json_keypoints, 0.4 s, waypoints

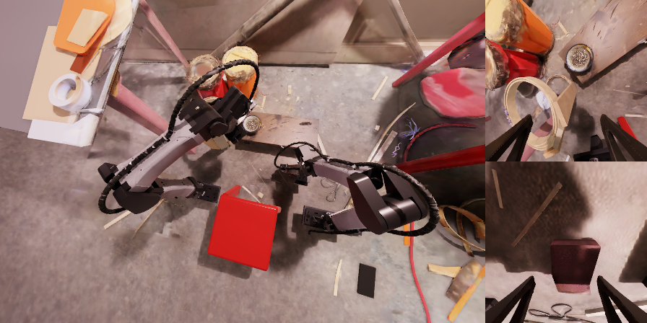R 197 -181 -66, -3 -2 -100, 100 -1 -3, 87. L 296 167 213, 44 7 -89, -58 -74 -34, 93. Camera 67 19 730, 17 14 -98, 21 -97 -11
{"right": {"points": [200.6, -178.7, 54.1, 143.8, -180.8, -64.4, 250.5, -181.9, -67.4]}, "left": {"points": [242.8, 158.6, 320.7, 263.2, 125.3, 194.0, 328.1, 209.1, 232.7]}}

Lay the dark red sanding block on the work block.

{"right": {"points": [201.5, -177.6, 42.0, 147.7, -176.5, -77.7, 254.1, -179.8, -78.3]}, "left": {"points": [243.7, 159.8, 321.5, 263.5, 126.1, 194.8, 328.5, 210.1, 232.9]}}
